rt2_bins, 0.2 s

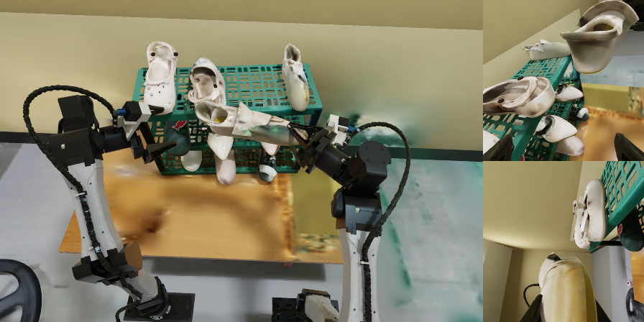R 319 -118 507, 65 76 4, 7 -1 -100, 41. L 340 179 483, 48 -86 -18, -86 -43 -28, 93. Camera -89 -14 998, 55 1 -83, 4 -100 2

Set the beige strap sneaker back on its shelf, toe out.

0 128 134 138 135 125 103 255 128 128 128 128 128 128 0
